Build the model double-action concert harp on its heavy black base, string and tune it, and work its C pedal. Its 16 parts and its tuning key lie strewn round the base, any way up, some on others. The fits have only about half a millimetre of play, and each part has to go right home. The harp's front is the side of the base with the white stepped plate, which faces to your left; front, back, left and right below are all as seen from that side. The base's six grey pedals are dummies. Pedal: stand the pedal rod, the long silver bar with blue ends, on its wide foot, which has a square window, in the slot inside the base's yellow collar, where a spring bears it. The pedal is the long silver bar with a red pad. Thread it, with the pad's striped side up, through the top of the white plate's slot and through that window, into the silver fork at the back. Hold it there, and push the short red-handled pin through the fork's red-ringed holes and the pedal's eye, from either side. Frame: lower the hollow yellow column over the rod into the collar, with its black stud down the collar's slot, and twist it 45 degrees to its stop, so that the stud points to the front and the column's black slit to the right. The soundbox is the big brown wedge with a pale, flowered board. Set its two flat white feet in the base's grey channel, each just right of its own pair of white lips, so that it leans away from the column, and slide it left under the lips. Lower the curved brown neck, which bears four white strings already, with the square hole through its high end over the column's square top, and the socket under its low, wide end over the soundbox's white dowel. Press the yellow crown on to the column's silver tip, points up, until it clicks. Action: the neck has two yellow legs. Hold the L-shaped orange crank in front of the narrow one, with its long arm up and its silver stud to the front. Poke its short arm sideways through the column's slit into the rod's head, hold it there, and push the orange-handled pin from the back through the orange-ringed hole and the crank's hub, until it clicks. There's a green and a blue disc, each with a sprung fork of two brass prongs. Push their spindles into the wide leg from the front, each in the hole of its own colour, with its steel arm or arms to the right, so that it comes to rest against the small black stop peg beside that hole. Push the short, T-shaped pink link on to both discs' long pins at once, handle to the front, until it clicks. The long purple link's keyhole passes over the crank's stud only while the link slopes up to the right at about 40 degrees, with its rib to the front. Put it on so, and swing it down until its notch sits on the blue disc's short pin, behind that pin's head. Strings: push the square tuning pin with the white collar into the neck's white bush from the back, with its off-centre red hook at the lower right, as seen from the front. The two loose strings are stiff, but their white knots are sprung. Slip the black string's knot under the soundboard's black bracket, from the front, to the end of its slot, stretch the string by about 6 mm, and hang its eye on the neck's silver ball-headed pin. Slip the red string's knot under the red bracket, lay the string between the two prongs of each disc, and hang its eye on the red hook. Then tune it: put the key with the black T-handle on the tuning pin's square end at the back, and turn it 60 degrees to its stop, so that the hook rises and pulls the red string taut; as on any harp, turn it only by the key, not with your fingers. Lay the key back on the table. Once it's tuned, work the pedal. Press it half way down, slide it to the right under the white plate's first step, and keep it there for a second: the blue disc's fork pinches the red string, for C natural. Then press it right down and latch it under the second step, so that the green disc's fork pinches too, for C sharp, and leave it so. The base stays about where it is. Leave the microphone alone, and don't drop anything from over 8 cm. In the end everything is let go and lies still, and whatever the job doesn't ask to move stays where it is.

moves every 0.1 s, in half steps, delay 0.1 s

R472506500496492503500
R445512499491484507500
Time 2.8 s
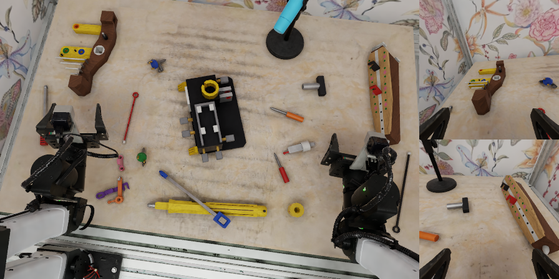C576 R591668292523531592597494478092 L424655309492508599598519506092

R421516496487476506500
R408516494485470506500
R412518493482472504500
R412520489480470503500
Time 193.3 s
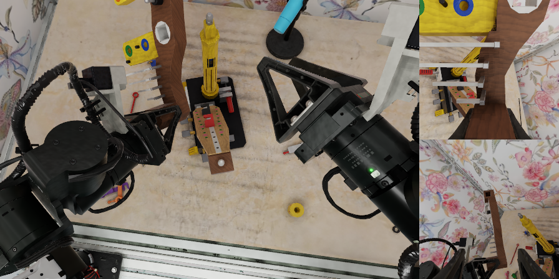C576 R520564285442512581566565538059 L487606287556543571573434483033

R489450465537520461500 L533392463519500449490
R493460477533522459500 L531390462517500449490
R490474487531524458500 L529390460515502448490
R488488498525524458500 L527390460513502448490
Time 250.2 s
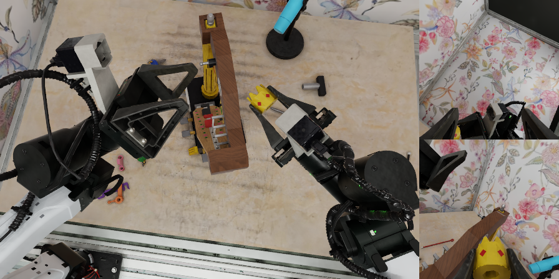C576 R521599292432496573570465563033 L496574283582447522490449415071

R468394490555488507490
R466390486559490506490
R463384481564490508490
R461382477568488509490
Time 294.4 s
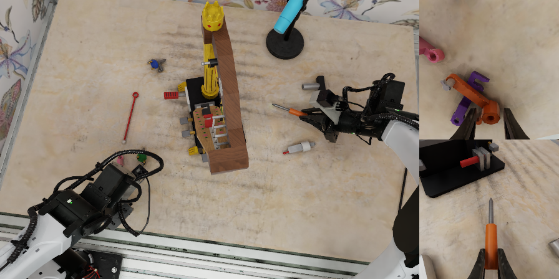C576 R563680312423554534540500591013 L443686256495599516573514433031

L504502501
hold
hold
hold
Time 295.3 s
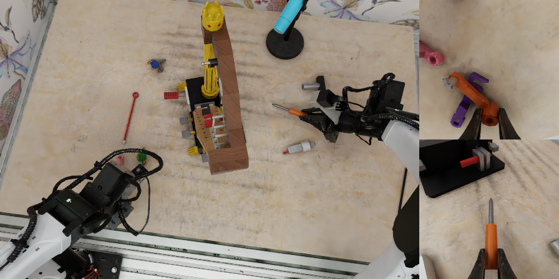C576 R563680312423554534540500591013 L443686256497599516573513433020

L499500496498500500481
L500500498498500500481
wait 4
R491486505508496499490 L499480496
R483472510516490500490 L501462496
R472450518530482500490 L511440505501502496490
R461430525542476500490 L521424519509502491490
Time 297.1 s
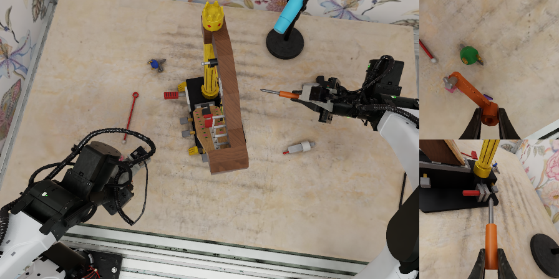C576 R553663320416542535518462591013 L452672267519595526568506427019

R455398514561470502490 L571438577540538464490
R459402511561472502490 L573436577542540464490
R461404509561472502490 L573434577544540464490
R460406505563472502490 L571432575546540464490
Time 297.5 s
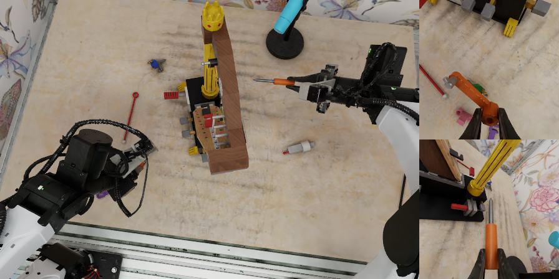C576 R547652323412534534507439579013 L460668276537586534558507419019

R460404503563472500490 L570430573548540463490
R460404501561474500490 L570426569550540463490
R461402497559476500490 L567426566550540463490
R455414492546482500490 L564428560550540465490
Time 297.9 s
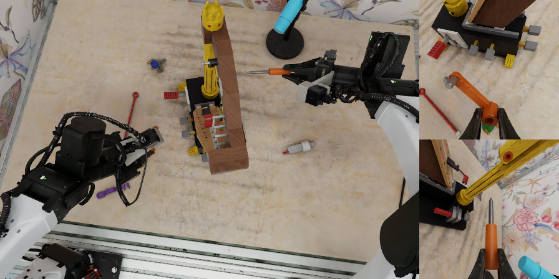C576 R542642325409527532499421562013 L467663285555573540545514412019

R448424489536486501490 L562428554550540467490
R446440487527490503490 L559428549551542471490
R448456487518494502490 L556428545551542471490
R466474488508496503490 L554424543553542473490
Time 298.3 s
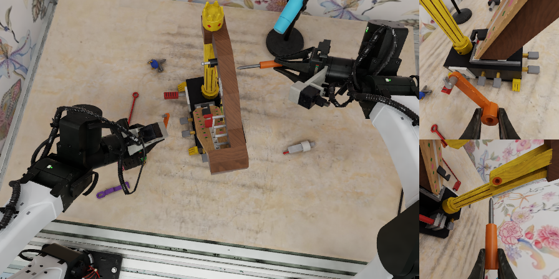C576 R535634325407522529494412548013 L474658292570558541533524409019

R483484494 L554420543557540474490
R494486497 L552414542559540476490
R497488496 L549412538561540476490
R497490496 L543414535562538478490
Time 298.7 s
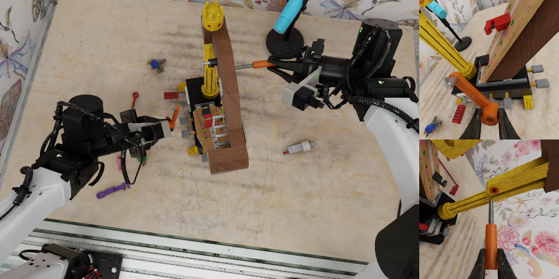C576 R533632324406521529494411546013 L479654297582544537520539410019

R497490496 L540418529562538480490
R497490496 L538420525564536483490
R497490496 L535422524564536483490
R497492496 L533424520565534485490
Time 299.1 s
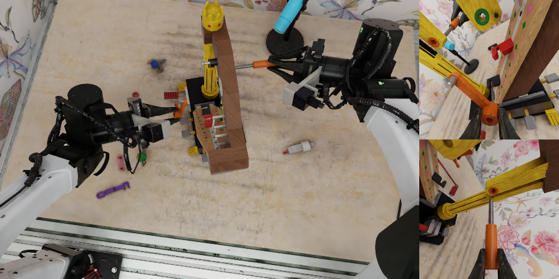C576 R533632324406520529495411546013 L484648302590530532510557419019

L533426518565532485490
L530428516565530487490
R498504500 L530428514565530487490
R498504500 L530430514565528487490
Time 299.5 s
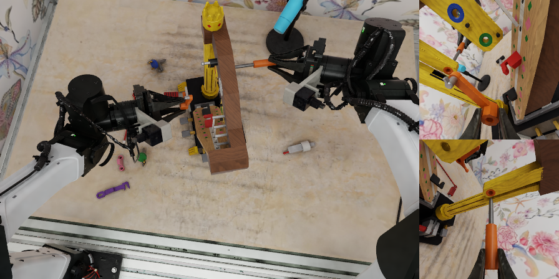C576 R532630324406520529495411545013 L488642305595518525503576435019

R500504502 L532430512563526488490
L536430513557522488490
L538430515551518489490
L530442512539512491490
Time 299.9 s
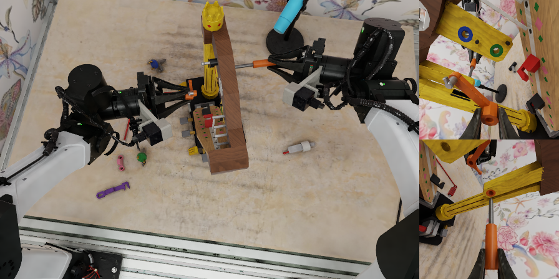C576 R532631324406520529495411545013 L491636308598508519501590456019

L537458503527510494490
L540472497518508496490
L542478498512506496490
L539480503510502497490
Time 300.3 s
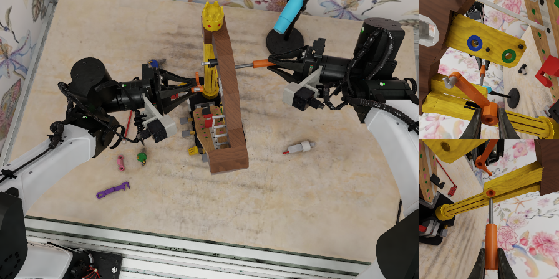C576 R532631324406520529495411545013 L495632309599504516501594466019

L529480506508500497490
L525480509508500497490
L525480509508500497490
L529482508506500497490
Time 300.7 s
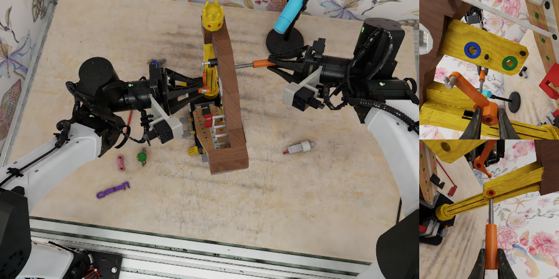C576 R532631324406520529495411545013 L498632309599504514501594466019

L531484508506500497490
L525484507506498497490
L519484508506498497490
L515484506506498497490
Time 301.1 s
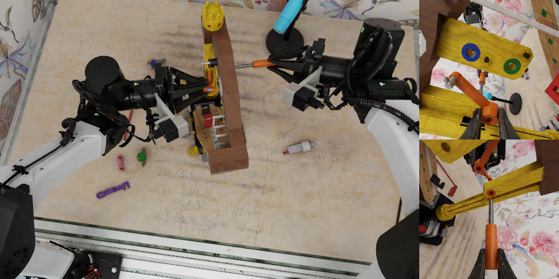C576 R532631324406520529495411545013 L500632310599504514501594467019

L515484504506500497490
L515484504506500497490
L515484504506500497490
L510484503
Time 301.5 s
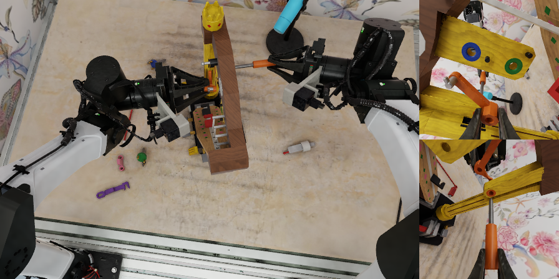C576 R532631324406520529495411545013 L501631310599504515501595467019

L506488503
L502494502
hold
hold
